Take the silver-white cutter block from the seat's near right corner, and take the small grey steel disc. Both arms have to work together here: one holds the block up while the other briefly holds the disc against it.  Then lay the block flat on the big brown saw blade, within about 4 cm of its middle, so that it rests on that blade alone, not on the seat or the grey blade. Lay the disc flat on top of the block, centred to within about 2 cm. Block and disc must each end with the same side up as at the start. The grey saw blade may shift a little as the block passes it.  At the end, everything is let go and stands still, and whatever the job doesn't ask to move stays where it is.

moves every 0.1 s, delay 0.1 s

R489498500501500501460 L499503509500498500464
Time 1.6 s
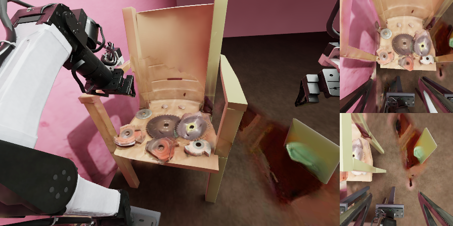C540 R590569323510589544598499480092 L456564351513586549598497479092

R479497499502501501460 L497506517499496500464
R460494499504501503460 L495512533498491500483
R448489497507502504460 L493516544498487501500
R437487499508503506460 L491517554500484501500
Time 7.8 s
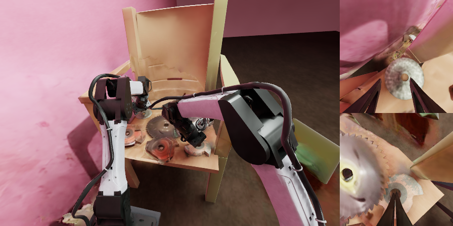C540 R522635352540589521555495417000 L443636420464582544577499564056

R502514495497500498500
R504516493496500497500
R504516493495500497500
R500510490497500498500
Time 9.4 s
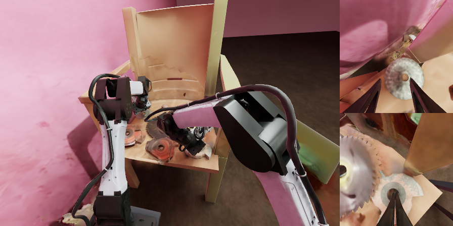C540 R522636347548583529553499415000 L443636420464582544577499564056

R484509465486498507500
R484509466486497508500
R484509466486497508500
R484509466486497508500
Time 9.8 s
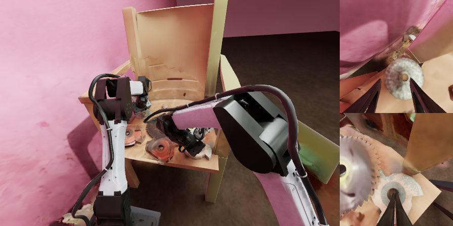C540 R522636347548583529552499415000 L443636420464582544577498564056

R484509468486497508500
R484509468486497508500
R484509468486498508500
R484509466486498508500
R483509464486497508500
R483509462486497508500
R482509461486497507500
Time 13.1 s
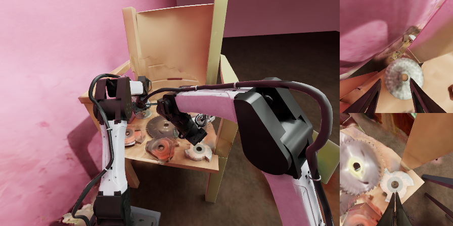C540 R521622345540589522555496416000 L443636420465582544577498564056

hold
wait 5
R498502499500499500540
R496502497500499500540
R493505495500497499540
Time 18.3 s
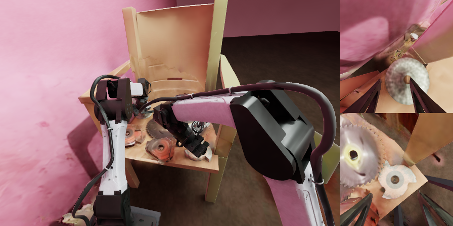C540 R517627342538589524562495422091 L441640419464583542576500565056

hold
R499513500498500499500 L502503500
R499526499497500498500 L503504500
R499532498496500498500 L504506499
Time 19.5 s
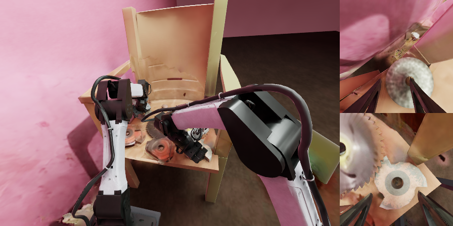C540 R516637343537589526562497422091 L441642419464584541576501565056

R501509497498500499500 L503520493495501501500
R501508497 L503527489493501501500
R500507498 L503537485491501501500
R500507498 L503536486491501500500
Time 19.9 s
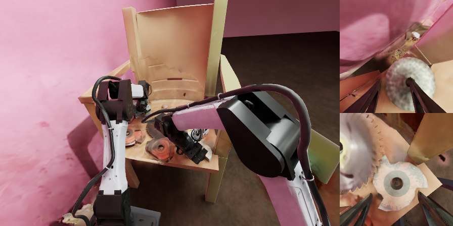C540 R516637343537589526562497422091 L441643419464584540576502565056

R500507498 L504535486491501500500
R500507498 L505535486491501499500
R500507498 L505535485492501499500
R500507498 L505535485492501499500
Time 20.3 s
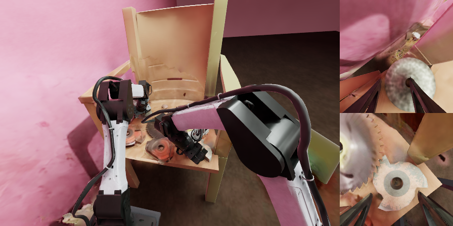C540 R516637343537589526562497422091 L441643419463584540576502565056

R500507498 L505536485492501499500
R501507498 L505536485492501499500
R501506498 L505536485491501499500
R501506499 L505536485491501499500
R501506499 L505535485492501499500
R501506498 L505535485492501499500
R501506499 L505536485492501499500
R501506499 L505536485492501499500
R501506499 L505536485492501499500
R501506499 L505536485491501499500
R501506498 L505536485491501499500
R501506499 L505535485492501499500
R501506499 L505535485492501499500
R501506499 L505536485492501499500
R501506499 L505535485492501499500
R501506499 L505535485492501499500
R501506499 L505536485492501499500
R500505499 L505536485492501499500
R500503499 L505535485492501499500
L505535485492501499500
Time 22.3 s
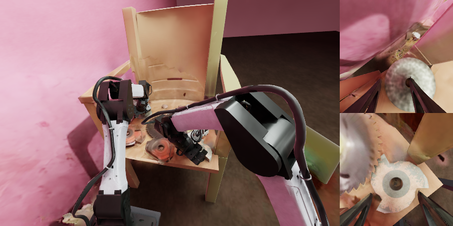C540 R516639342538589525562495422091 L441643419463584540576502565056

L505536485492501499500
L505536485492501499500
L505536485492501499500
L505535485492501499500
L505536485492501499500
L505536485492501499500
R499500500500500501460 L505535485492501499481
R499500500500500501460 L505536485492501499481
R500500501500500500460 L505536483491501499490
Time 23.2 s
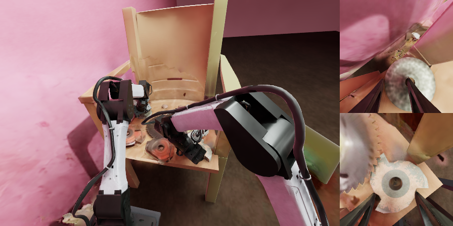C540 R516639342538589524562495422077 L441643420463583541576502565046

R500500501500500500460 L505536483491501499491
R500500501501500500460 L505535483491501499491
R500500501501500500460 L505535483491501499490
L505535483491501499490
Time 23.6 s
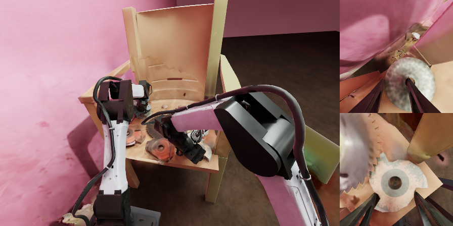C540 R516639342538589524562495422076 L441643420463583541576502565046

L505535483491501499490
L505535483491501499490
L505535483491501499490
L505535483491501499490
L505535483491501499490
L505535483491501499490
L505535483491501499490
R497494496501500501490 L505504497499501499490
R493488491503500502490 L506473510507502498490
R490485483503500502490 L511461513509502498490
R487482476 L515449516512502498490
R483470477500500502490 L516443504511509499490
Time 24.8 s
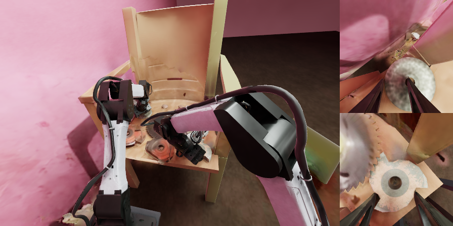C540 R515639341539588526562496422076 L441643420463584541576502565046

R481457481498500502490 L515437492510516499490
R481447492500501503490 L514439480508525500490
R481439510507501505490 L512452472503531501490
R485441523513501504490 L509468468499535502490
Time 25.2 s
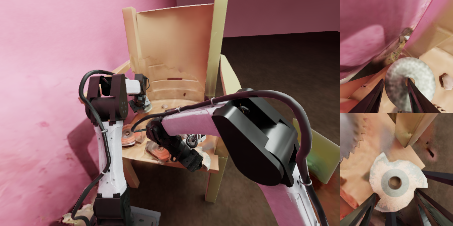C540 R511634330539591515563485424076 L444629417472580552584495554046

R493446522513501501490 L503478466497536502490
R499457518512501499490 L501480466498537502490
R501465516511501499490 L503478466500539502490
R501470516511501499490 L506479470502534502490
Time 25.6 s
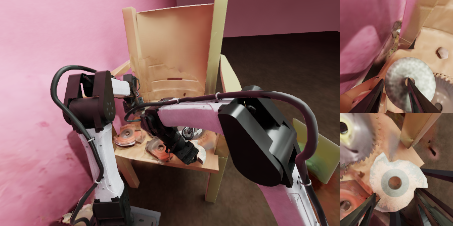C540 R507627332536592516563488423076 L443625406489584554597497525046

R502470515511501499490 L508482474503529501490
R501468516512501500490 L509487481503520501490
R501467516512501500490 L508491485503513500490
R501467516512501500490 L507491490504508500490
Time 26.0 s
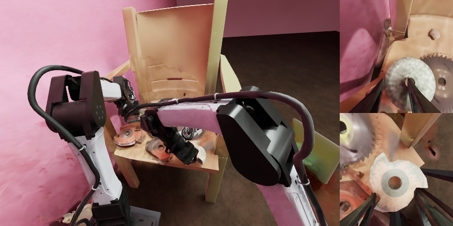C540 R507627332537592515563488423076 L443624398501584554600498502046

R501467516512501500490 L505489494504506500490
R501467516512501500490 L503487496504504500490
R501467516512500500490 L503486497504503500490
R502470515511500499490 L503486497504503500490
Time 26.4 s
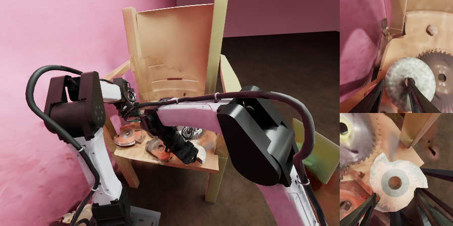C540 R507626333536592516562489422076 L444625397503585553600498498046

R504475512510500499490 L503486497504502500490
R504478510509500499490 L503486497504502500490
R503479509508500499490 L503486497504502500490
R504479509508500499490 L503486497504502500490
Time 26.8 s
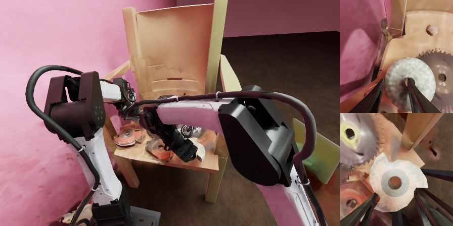C540 R507625334537591518562490422076 L444625397503585553600498498046

R503479510508499499490 L503486497504502500490
R503479510508499499490 L502488498504502499490
R503479510508499499490 L502494498
R503478510508499499490 L501500498
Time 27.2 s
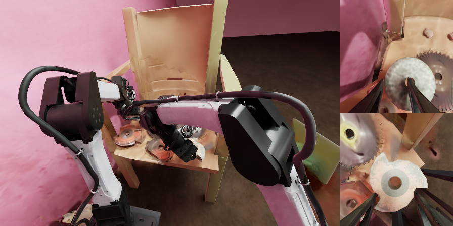C540 R507625334537591518562490422076 L444621397504582556600498496046

R503479510508499499490 L500503498
R503479510508499499490 L500502499
R503479510508499499490
R504479509508499499490 L499502499
R503479509508499499490
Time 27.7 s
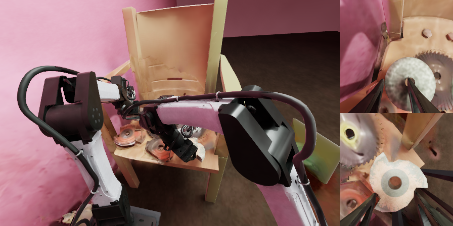C540 R507625334537591518562490422076 L444621397504582557600498496046

R503480509508499499490
R502480508507499500490 L499502499
R502481507507500500490
R502481507507500500490
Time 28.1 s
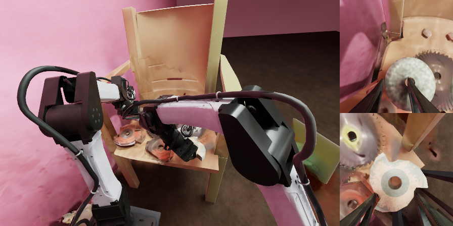C540 R507624334537591519562491422076 L444621397505582557600497496046

R502481507507500500490
R502481507507499500490
R502481507506499500490
R502481507506499500490
R502481507506499500490
R502482507506499500490
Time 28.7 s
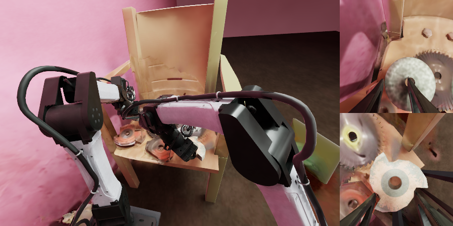C540 R507624334537591519562491422076 L444621396505582557600497496046

R503482507506499500490
R502482507506499500490
R502482507506499500490
R502482507506499500490
R503482507506499500490
R503482507506499500490
R502483506506499500490
R502484506506500501490
